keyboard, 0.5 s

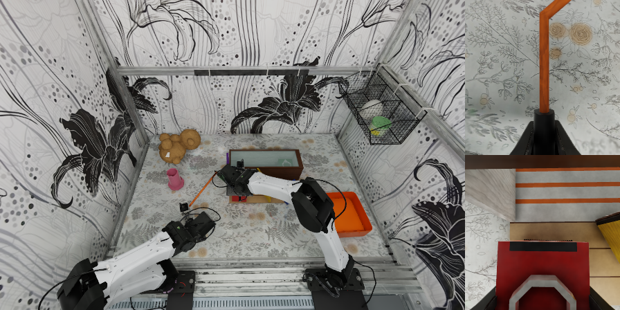R 30 850 507, 0 88 48, 100 1 -3, 68. L -159 843 305, -9 88 46, 96 -5 28, 17. Camera 908, 0 77 64, 100 0 0

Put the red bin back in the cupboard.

R> d1 f6 s1 x10 L> x17
